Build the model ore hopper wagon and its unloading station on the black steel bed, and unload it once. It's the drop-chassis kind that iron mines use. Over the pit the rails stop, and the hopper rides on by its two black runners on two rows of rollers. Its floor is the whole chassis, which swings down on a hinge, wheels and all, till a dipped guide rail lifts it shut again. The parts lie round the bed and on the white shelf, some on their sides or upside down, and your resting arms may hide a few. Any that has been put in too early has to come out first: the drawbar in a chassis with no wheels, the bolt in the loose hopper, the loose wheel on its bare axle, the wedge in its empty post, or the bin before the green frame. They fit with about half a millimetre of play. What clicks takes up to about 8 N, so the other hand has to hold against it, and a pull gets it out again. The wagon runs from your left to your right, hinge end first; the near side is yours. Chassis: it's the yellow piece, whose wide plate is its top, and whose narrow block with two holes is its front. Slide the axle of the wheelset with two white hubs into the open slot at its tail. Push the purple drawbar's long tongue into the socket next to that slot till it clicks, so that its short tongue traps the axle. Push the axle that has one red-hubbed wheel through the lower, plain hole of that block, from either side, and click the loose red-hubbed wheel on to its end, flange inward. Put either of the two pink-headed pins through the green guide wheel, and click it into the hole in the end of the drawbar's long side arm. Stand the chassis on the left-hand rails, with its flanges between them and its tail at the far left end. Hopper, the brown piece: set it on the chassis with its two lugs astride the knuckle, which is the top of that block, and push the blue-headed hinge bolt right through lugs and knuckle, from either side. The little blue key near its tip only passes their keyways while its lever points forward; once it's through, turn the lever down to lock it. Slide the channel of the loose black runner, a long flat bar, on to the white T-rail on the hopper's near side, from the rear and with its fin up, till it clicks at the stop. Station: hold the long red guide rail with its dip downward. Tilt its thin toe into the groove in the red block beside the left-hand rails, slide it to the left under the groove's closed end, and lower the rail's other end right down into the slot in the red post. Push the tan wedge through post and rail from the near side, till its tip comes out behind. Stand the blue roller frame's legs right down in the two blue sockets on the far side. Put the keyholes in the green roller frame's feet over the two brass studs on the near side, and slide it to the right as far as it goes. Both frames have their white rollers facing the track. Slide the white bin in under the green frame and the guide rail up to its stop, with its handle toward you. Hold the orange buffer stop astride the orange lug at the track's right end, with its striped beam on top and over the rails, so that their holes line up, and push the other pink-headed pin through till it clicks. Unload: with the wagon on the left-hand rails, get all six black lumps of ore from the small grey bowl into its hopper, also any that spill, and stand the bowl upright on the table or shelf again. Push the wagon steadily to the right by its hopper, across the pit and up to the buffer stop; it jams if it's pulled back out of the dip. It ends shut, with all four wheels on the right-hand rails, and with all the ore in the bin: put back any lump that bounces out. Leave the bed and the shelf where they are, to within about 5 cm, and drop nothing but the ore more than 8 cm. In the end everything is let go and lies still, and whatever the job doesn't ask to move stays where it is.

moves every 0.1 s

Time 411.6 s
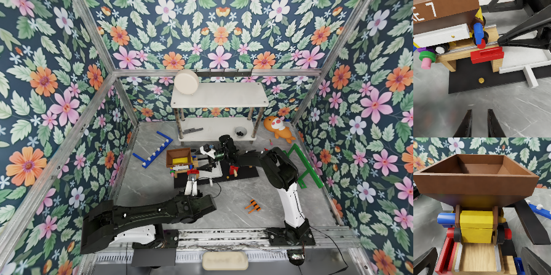C551 R492697367404525485484500599094 L489695330491561579599513501019

hold
hold
hold
hold
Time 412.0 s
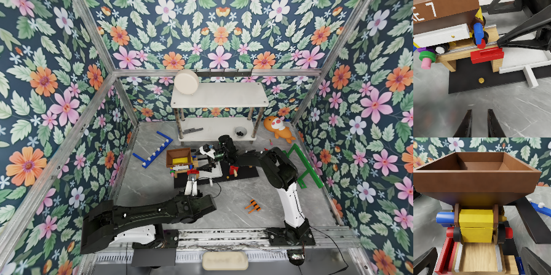C551 R492698367405525484484501599094 L489695330491561579599513501019

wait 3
R498499499
R495500498
R492501498
R490502497
R490502498
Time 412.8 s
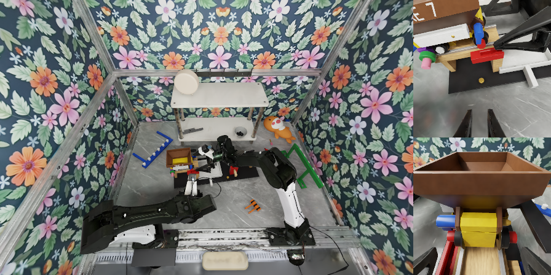C551 R490698366405525483483502598094 L489695330491561579599513501019

R490501500
R491500502
R492500503502502501500
R492500503502503501500
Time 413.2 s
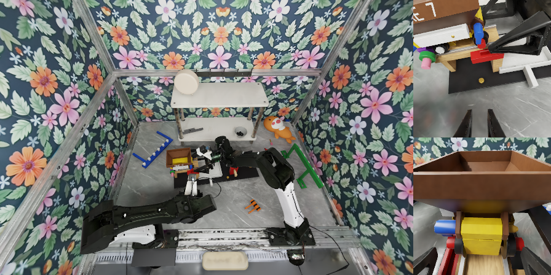C551 R488699365405525481481503598094 L489695330491561579599513501019

R492500503502503501500
R491500503502503501500
R491500503502502501500
R493500503502502501500
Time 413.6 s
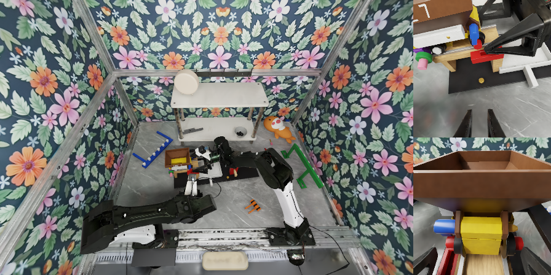C551 R486699365405524482482502598094 L489695330491561579599513501019

R495500503502502500500
R497500503502503500500
R497500503502503500500
R497500503502503500500
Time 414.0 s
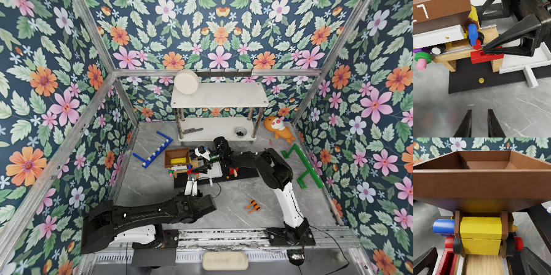C551 R486699365405525482482502598094 L489695330491561579599513501019

R497500503
R498500503
R499500503
R500500502
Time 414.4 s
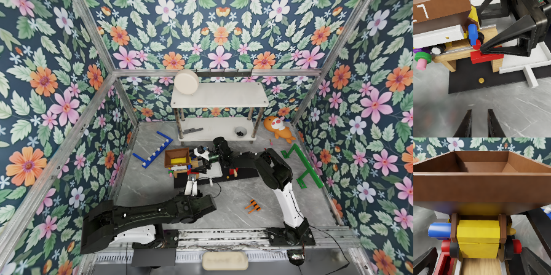C551 R485699365404525484484501599094 L489695330491561579599513501019

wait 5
R501502499
R501502499
hold
R500502499
R500502499
R499502499
R498503499
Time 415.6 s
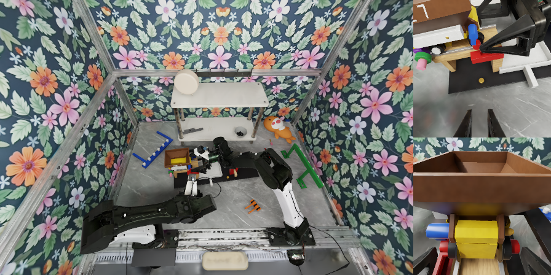C551 R485699366404525485485500599094 L489695330491561579599513501019

R497502499499499500500
R497502499
R496500499
R495497499
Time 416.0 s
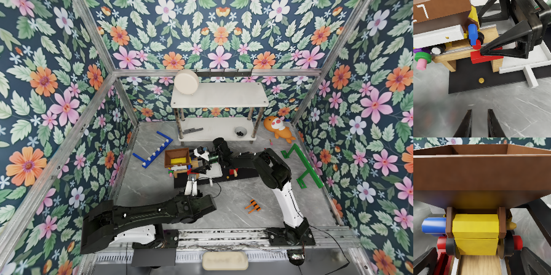C551 R485701366404525485485502599094 L489695330491561579599513501019

R495496499
R494496499
R494496500
R495496500
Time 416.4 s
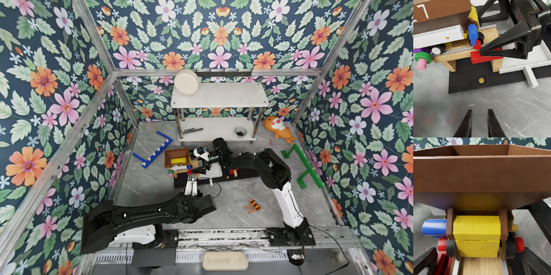C551 R484701365404525484484502599094 L489695330491561579599513501019

R495496500
R496496500
R496496500
R497496500
R498497501
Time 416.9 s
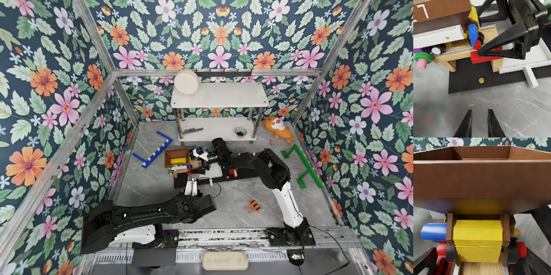C551 R483701365404525484484502599094 L489695330491561579599513501019

R499497501
R500498501
hold
hold
hold
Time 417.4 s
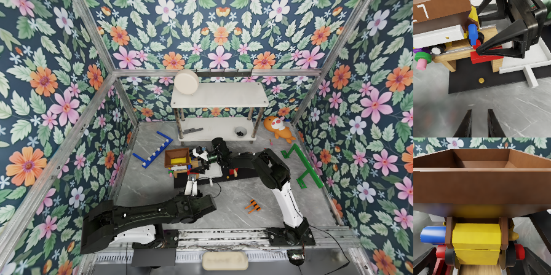C551 R483700365404524484484501599094 L489695330491561579599513501019

R501500500499500500478
R501500500499500500478
R501500500499500500488
R501500500500500500494
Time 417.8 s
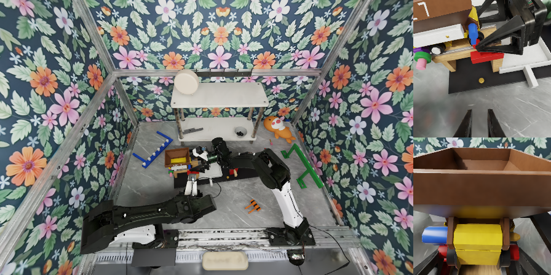C551 R483700365404524484484501599079 L489695330491561579599513501019

R501500500499500500494
R501500500499500500494
R500500500499500500504
R499500500
R498501500
R498501500
R498501500
R498501500
R498501500499500500517
R498501500500500500517
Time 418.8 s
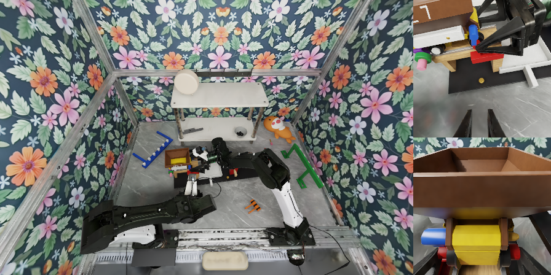C551 R483700365404524484484502599088 L489695330491561579599513501019

R498500500500500500511
hold
hold
hold
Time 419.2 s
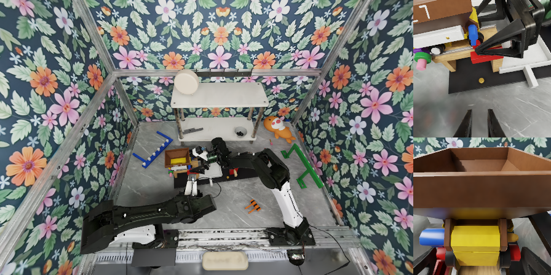C551 R483700365404524484484502599094 L489695330491561579599513501019

R503500501
R506499503
R508499504
R510498504
R510498502
R512497502
R514497502
R514496500
R515496499
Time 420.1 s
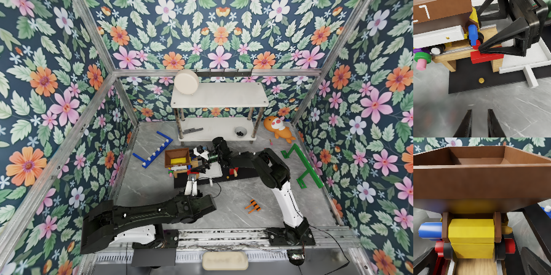C551 R484701367404524484484503599094 L489695330491561579599513501019

R515495498
R517492498
R520491499
R521490499
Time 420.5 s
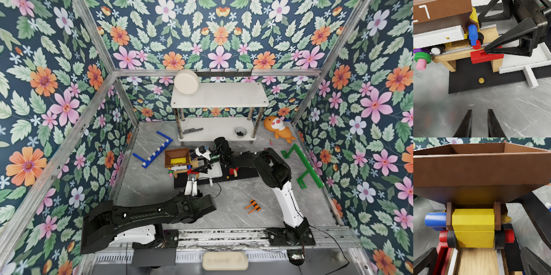C551 R487702367404525483484503599094 L489695330491561579599513501019

R517489499
R515487498
R514486498
R516485498
